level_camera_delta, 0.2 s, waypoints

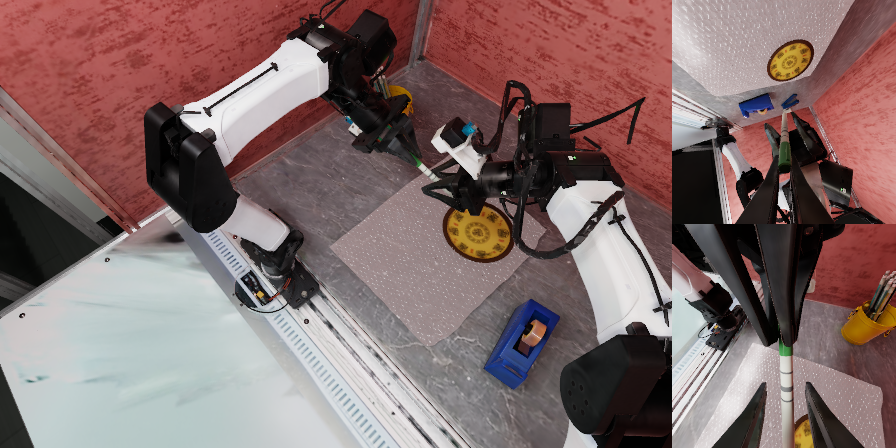R 164 530 378, -72 57 39, 48 2 88, 40. L 121 483 399, 71 64 -31, 61 -34 71, 11. Camera 738, -1 87 49, 100 2 0

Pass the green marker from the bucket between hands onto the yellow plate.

R499503501500500499499 L500500500500500500489
